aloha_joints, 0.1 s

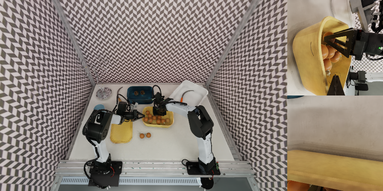R joints 36 121 89 -40 3 34, 386 -40 28, 26 13 -96, 4 -99 -13, 37. L joints -13 107 43 24 60 -41, 336 74 76, 16 -94 -31, -17 -34 92, 0. Camera -111 64 882, 63 1 -78, 1 -100 0
[-0.234, 1.859, 0.755, 0.424, 1.056, -0.717, 0.00, 0.622, 2.113, 1.550, -0.698, 0.053, 0.587, 0.39]

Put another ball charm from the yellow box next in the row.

[-0.235, 1.866, 0.754, 0.379, 1.037, -0.704, 0.00, 0.620, 2.111, 1.554, -0.700, 0.047, 0.587, 0.29]
